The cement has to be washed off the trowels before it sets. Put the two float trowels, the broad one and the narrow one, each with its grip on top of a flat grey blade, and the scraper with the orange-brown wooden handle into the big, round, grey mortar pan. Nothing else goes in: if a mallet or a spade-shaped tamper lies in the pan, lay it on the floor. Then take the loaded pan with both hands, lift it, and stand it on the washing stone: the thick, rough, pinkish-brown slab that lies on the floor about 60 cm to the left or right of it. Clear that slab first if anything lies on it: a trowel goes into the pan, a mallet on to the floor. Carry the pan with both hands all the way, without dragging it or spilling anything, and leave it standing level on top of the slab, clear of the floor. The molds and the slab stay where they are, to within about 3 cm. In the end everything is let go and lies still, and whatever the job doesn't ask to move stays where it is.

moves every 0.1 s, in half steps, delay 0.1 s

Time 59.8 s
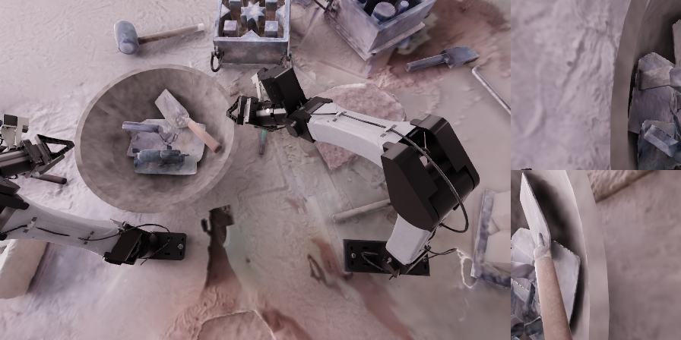C574 R485663335429565527570570513079 L374663313547570553575436518076

R473538513 L540524510496502491500
R475532514 L536522508496502491500
R475530514 L537522506496502491500
R476530512 L536522505497502494500
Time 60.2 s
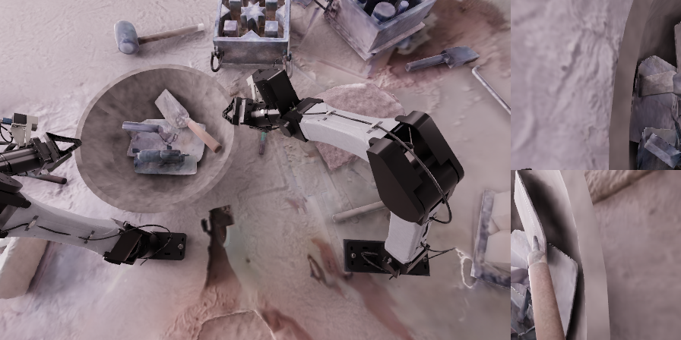C574 R483665336429565527570570512079 L376665314548570553574436518076

R476530512 L536522505495502493500
R476532510 L536520505495504493500
R479528509 L532516504497504494500
R485524508 L528514499497502494500
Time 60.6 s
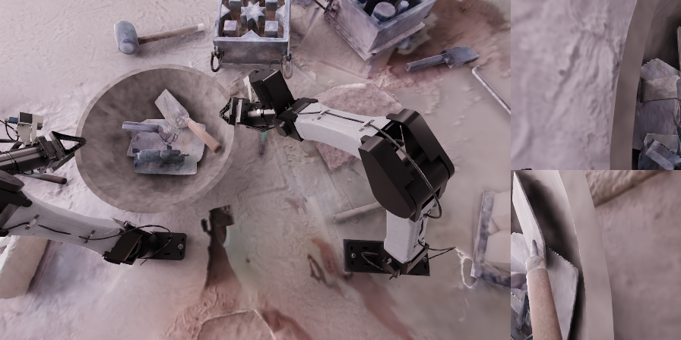C574 R481667337429565527570570512079 L377666316548570553574436518076

R487522507 L527512496497502494500
R489520508 L527512496497504494500
R488520505 L527510496497504494500
R488520505 L527510496497504494500
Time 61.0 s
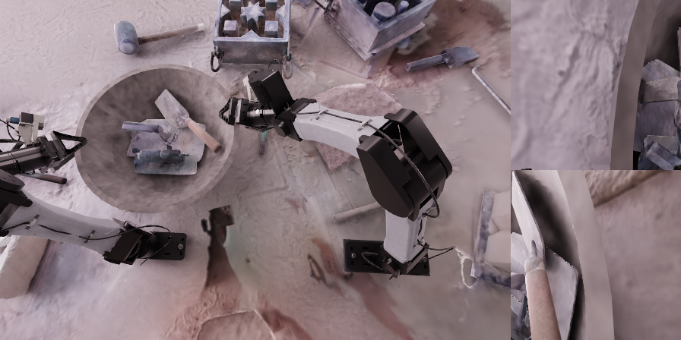C574 R480667337429565527570570512079 L378667316548570553574435519076

R492518502 L520508497
R496512503 L512504499
R498502504 L505502498
hold
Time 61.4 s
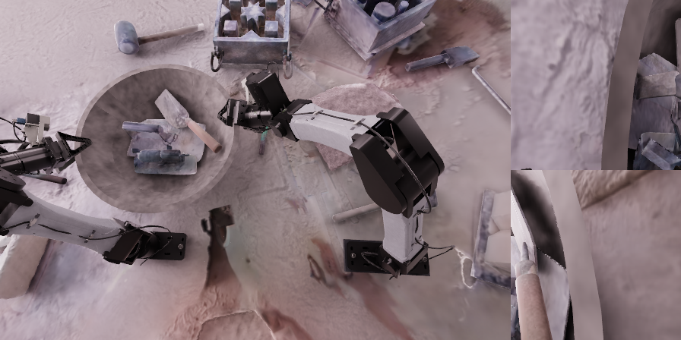C574 R480669338430566527571570511079 L380668316550569552573434518076

hold
hold
hold
R500502500499500502460 L500500500500500500460
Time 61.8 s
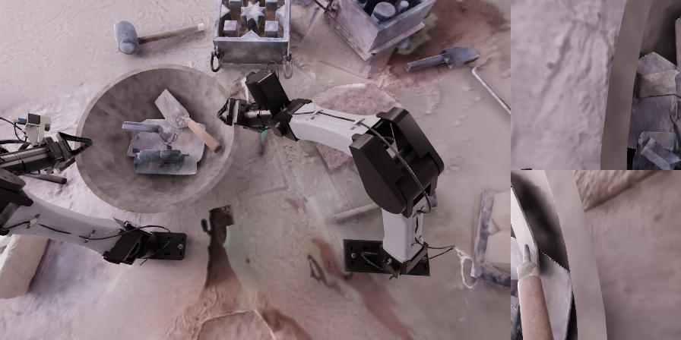C574 R479669338430566527571570511079 L380668315550569552572434518076

R500502500499500502460 L500500500500500500460
R501502498497498501460 L500500500500500500460
R502504496498498499460 L500500500500500500463
R503504499498500499472 L500500500500500500475
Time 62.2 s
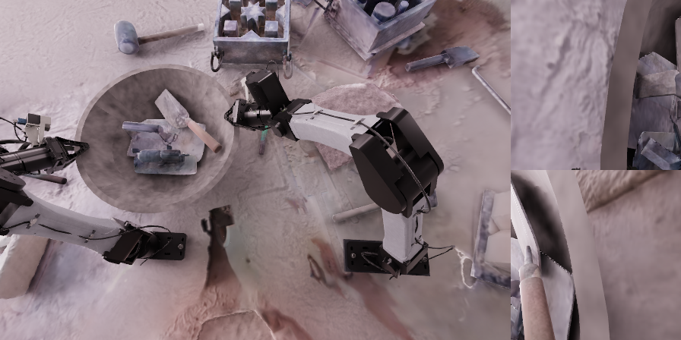C574 R480669338430566528571570511012 L381668316551569552572433519012

R499500497499498502489 L498502499501502503489
R499498497499498502489 L498500499501502503489
R499498497499498502489 L498500499501502503489
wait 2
R499482497 L498484499
R499464497500498500490 L498468499
R498440499 L497450501
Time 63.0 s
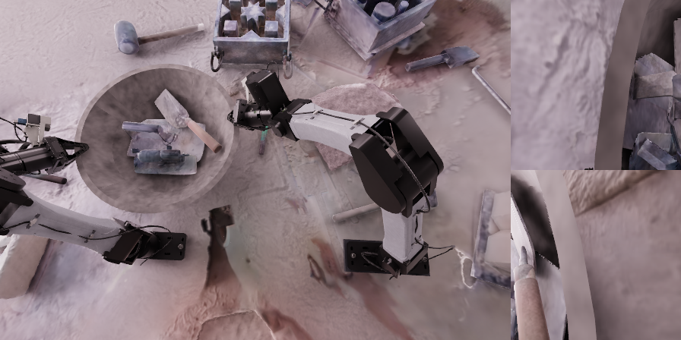C574 R480670338431568526572569510012 L381668315551569551571433520012

R497420501502500501490 L495432502505502503490
R499398506508502502490 L496414507508502502490
R502380513512504504490 L499398515514500503490
R510366519520504506490 L507388524523500503490
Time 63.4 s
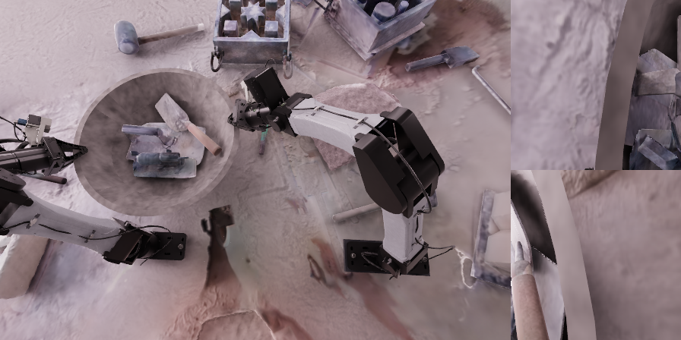C574 R481668334433572518574568505013 L381666312553573543570434526012

R518354530526504507490 L515376535529498504490
R512362533529502509490 L512382538533498506490
R517362536531502510490 L518382543536498505490
R523364537530502507490 L525384547536498505490
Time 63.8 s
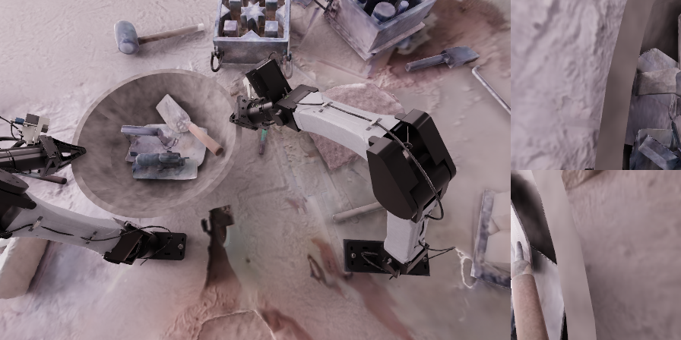C574 R482662334434573518574567505013 L383661311553574542570434527012

R521372534529502509490 L524394544534498504490
R513382532529502509490 L516402542534498504490
R506396528529502509490 L507412538535498503490
R503402524528502508490 L504420534532498504490
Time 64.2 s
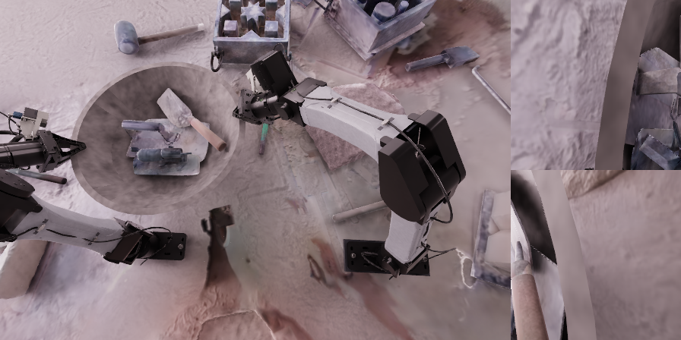C574 R485659335434573518574567505013 L386658312553573542570434526012

R503402524526502507490 L504420534532498504490
R503402524528502508490 L504420534532498504490
R501406523525502509490 L504424534532498504490
R499420520523502508490 L501436532529498502490
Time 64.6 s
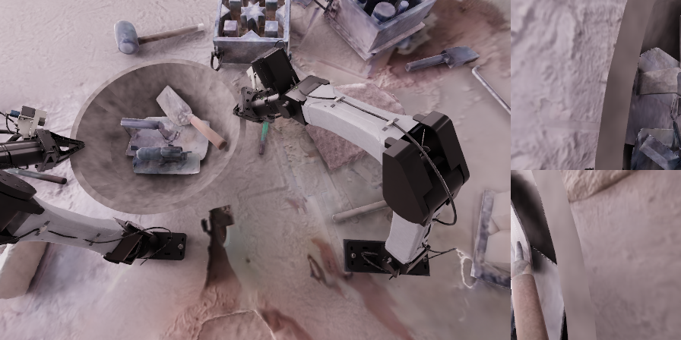C574 R485654336433571521574567508013 L386653313552572546571434524012

R497442514515502506490 L499458527522498501490
R498468508507504504490 L499478520514498499490
R497486501 L497492510505498498490
R496494498 L497498505
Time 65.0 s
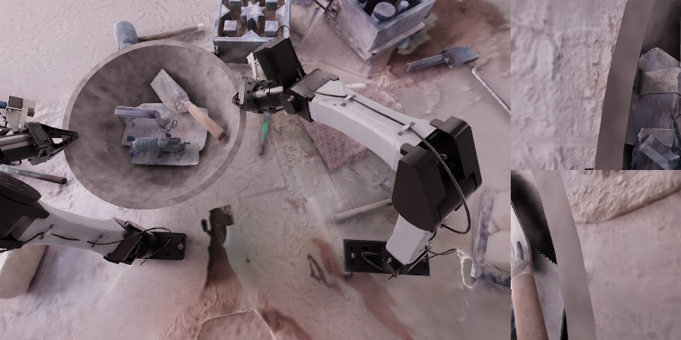C574 R486647339433569527573567514013 L387648316552568552572432518012

R496496498 L497498505
R498496499 L497498505
R498496499 L498498504
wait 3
R522496498496504503490 L521498507501500498490
R545494497496504503490 L542496511499502497490
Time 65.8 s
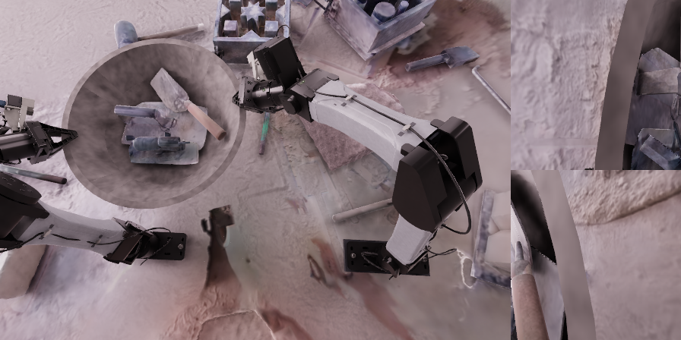C574 R486647339432568528573567514013 L387648317552568552572432517012

R568492491496506503490 L569492514499504497490
R585496489496506503490 L587494510497504496490
R591502487495504502490 L592500506493504496490
R588508488495504502490 L591506503490504497490
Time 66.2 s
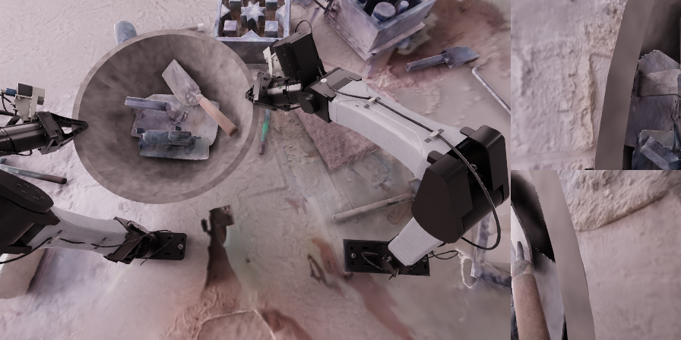C574 R498642340434567533573567511013 L398643322553566553573432511012

R586512487492504502490 L589510502490504497490
R585514484492502502490 L589514500488502498490
R585516484492502502490 L589516500488502498490
R585518484492502502490 L589516500488502498490
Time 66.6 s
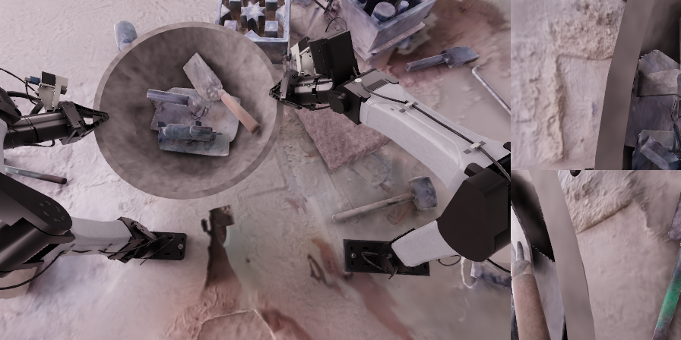C574 R513640340435566537574567509013 L412641326555565552573432507012

R584520483491502504490 L587520499487502500490
R584524483489502503490 L585524498485502499490
R584526483489502503490 L584526500484502500490
R581526484490502506490 L584526500486502501490
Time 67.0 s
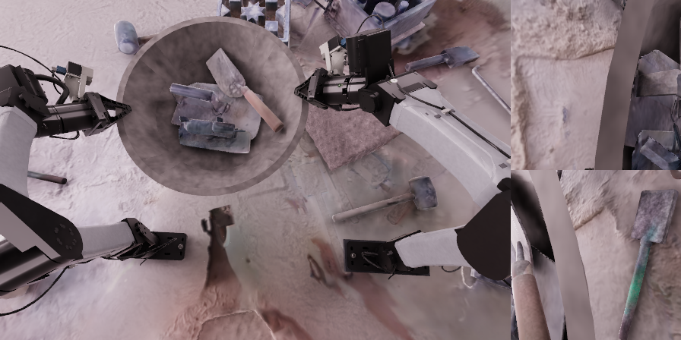C574 R527638339437567539574567506013 L426639330558565549573432504012

R582526487493502505490 L583528501487502502490
R580526486493502505490 L581528500487500502490
R580528486492502507490 L581530500487500502490
R580528486492500507490 L581532500487500502490
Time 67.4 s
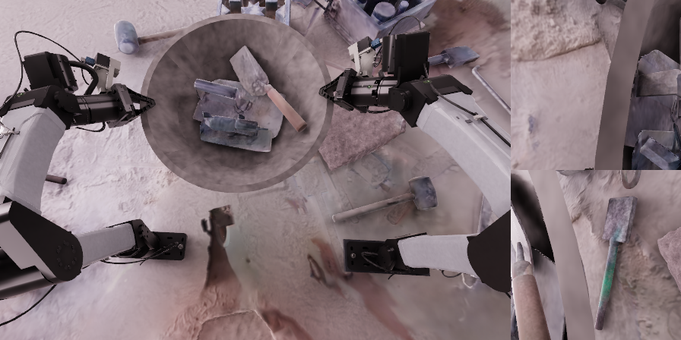C574 R542638338438566542574567502013 L441639333560565547574432501012

R577528487492500507490 L580532502487500502490
R577528487494500508490 L580530504488500505490
R576528489494500508490 L579530506490500506490
R577528487494500508490 L579534508490502506490
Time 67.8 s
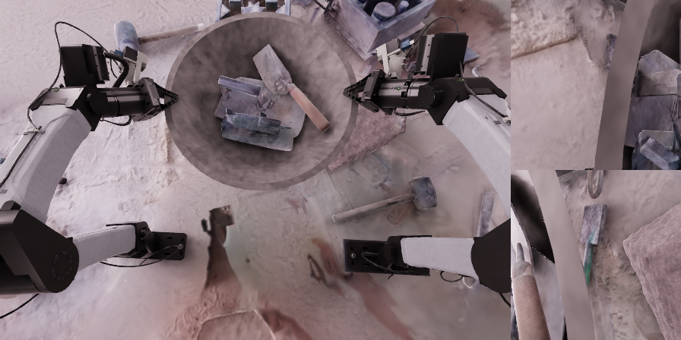C574 R556638338440566544574568499013 L455638336561566544574433500012

R578526490494502508490 L579534513490502506490
R578524494495502509490 L580532520493502505490
R578518499499502511490 L580524525496502507490
R578514503501500512490 L578514533500504509490
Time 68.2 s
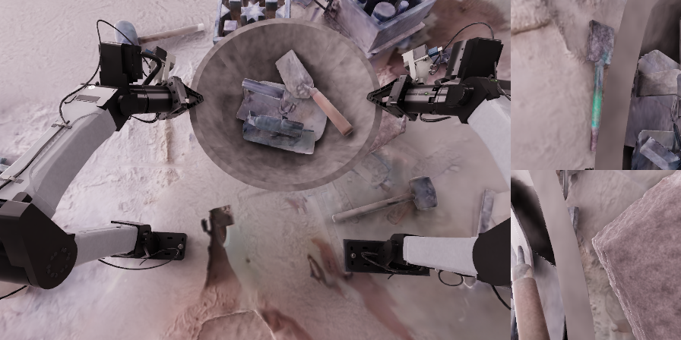C574 R571640335443568546574567493013 L469641337563567538573432500012

R576510507502498513490 L579510535502502508490
R575510513504496514490 L578510537504502509490
R576510515504496514490 L577510539506502510490
R575512513504496514490 L577510539506502510490
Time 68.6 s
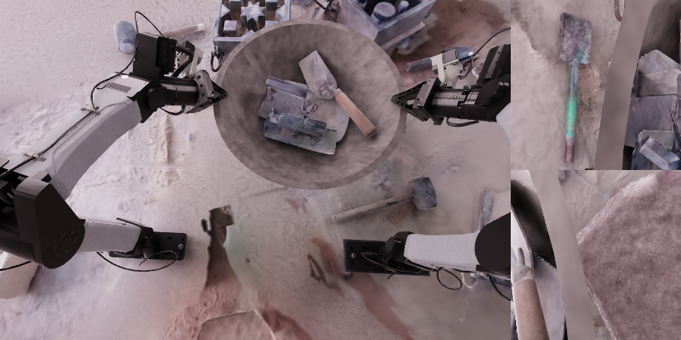C574 R585640334445569547574566488013 L483642340565568534573432498012

R577512514506496514490 L580510538508502511490
R577512514508494515490 L580510541510502510490
R576512515510494515490 L580508541510502510490
R576510515510496515490 L580510541512502511490
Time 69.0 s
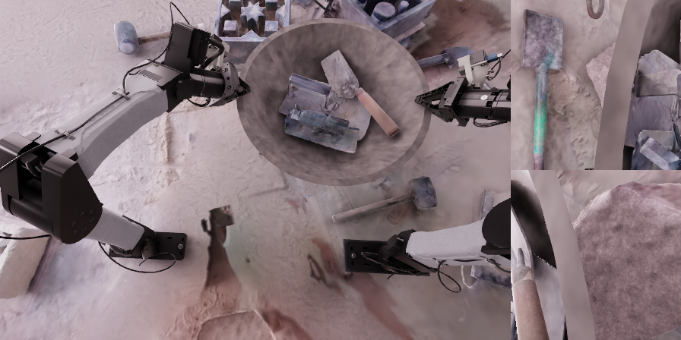C574 R599640334448570549573566484013 L498642344566569531573431496012

R574510515512496516490 L578508541512502511490
R575512513512494516490 L579506540514502512490
R547512514511492517490 L551508532514500512490
R547514514513492518490 L550508534514500512490
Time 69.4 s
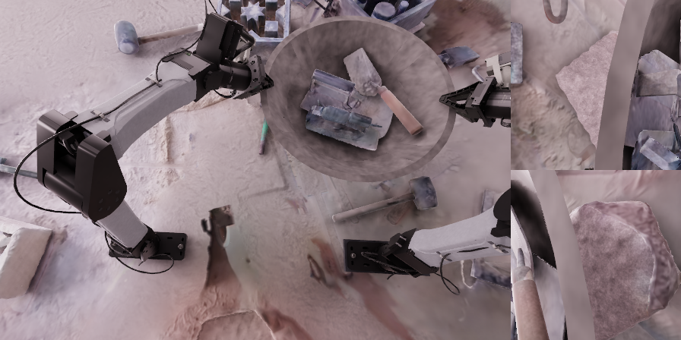C574 R612640333450570550573566481013 L512642347567568528572431494012

R553514515513494518490 L557508537514500512490
R565518514516496517490 L570512542517502511490
R561524512516494517490 L565518539517502511490
R536524513515492519490 L539518532516500513490
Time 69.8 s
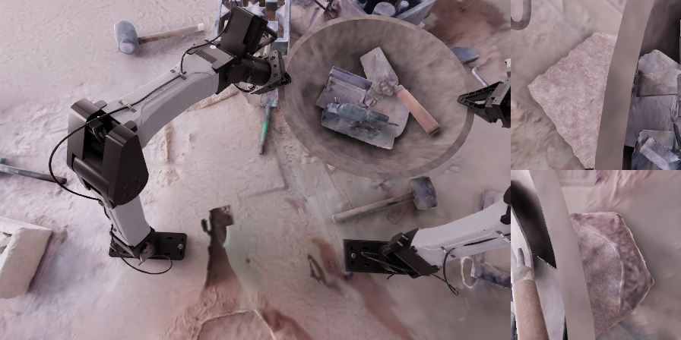C574 R623640333451571552573565479013 L523643350568568526572431492012

R522534514515492519490 L523526528516498513490
R513540514516492517490 L516532529518498512490
R508538515516492517490 L512532529518498512490
R504540514516492517490 L508534527518498512490
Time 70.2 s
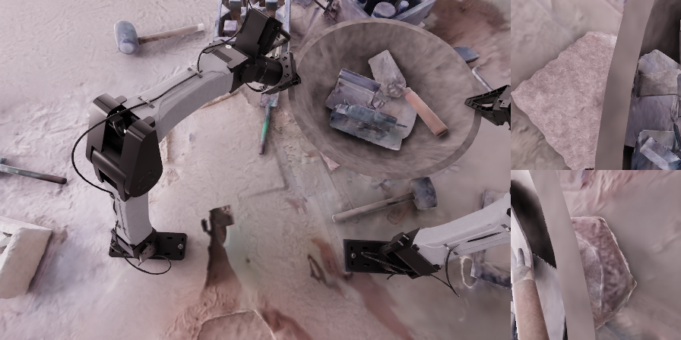C574 R627643333452571552572565478013 L527646351568569525572431492012

R501542512515490519490 L501534523518498512490
R497542510515490519490 L499534522518496512490
R495542509515490519490 L497534519516496513490
R490544506512490520490 L492538519516496513490
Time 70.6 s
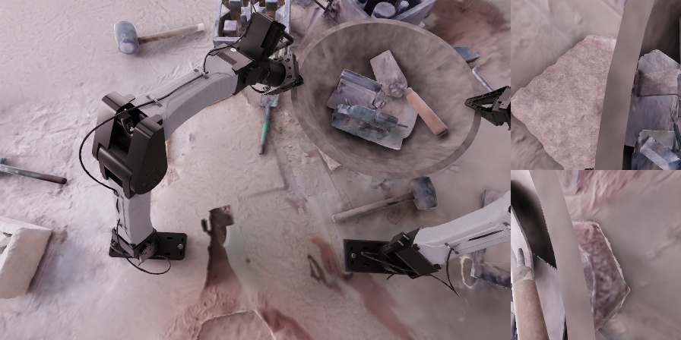C574 R629645334452570553573566479013 L529648352569568526572431491012

R489548503512490520490 L492540516513498514490
R487554502512490520490 L490546515513498514490
R487558500509490521490 L489550512513496514490
R485554499509490521490 L487546511513498514490
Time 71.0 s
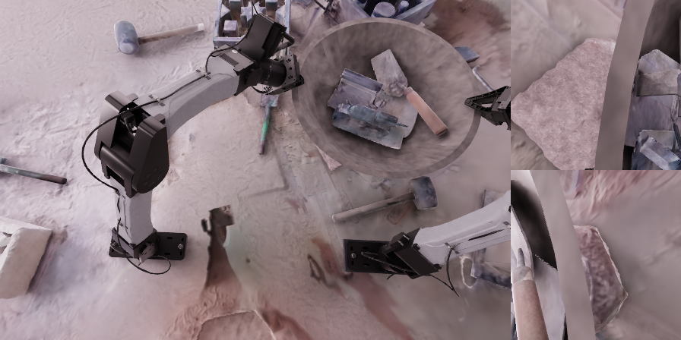C574 R629646335452569554573565480013 L529649353569567526572431490012

R483550498507492522490 L487542511510498515490
R484546496507492522490 L487538511512498516490
R484544496508492520490 L487534511513498514490
R483542498508492520490 L487534511513498514490
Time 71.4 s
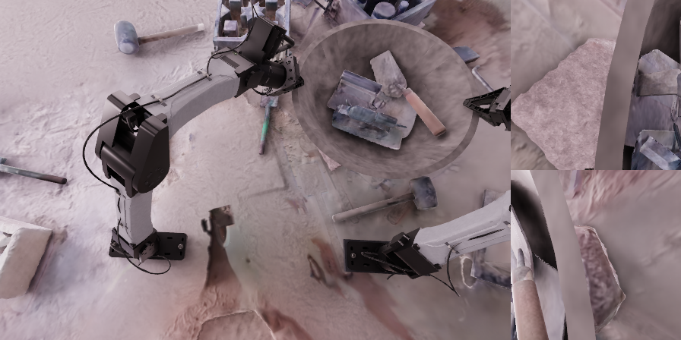C574 R629647335452569554573565481013 L529650352569568526572431490012

R483542498507492522490 L487534511512498516490
R484534496508492520490 L487530511511498513490
R485520499508494515490 L489522512510498512490
R487508500507496513490 L491522509507498508490
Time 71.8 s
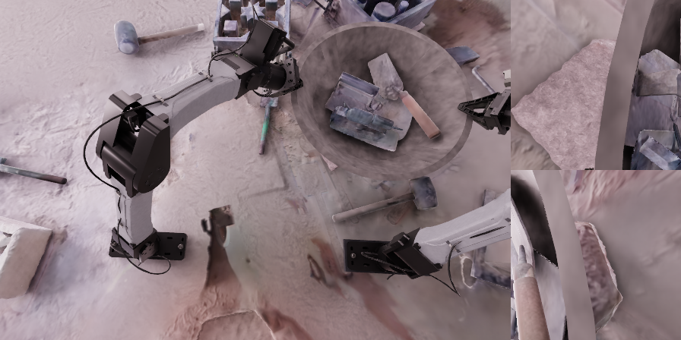C574 R629651335448566554571569484012 L529651353568568528573433488012

R487506502503498511490 L489522508506496510490
R489506503502498510490 L489522508504496509490
R489506503500500509490 L489522508504496509490
R489506503498500508490 L489520508504496509490
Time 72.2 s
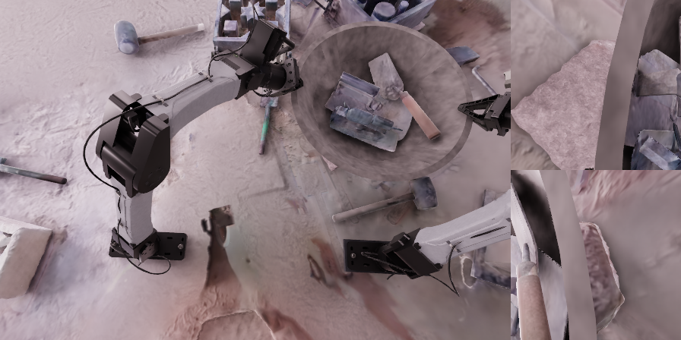C574 R629651335447564555570570487012 L529651353568568528573433488012

R489506503496500507490 L490520506504496509490
R492506502496500507490 L490520506502496508490
R493506501496502507490 L490520506502496508490
R495504502497502505490 L490520506502498508490
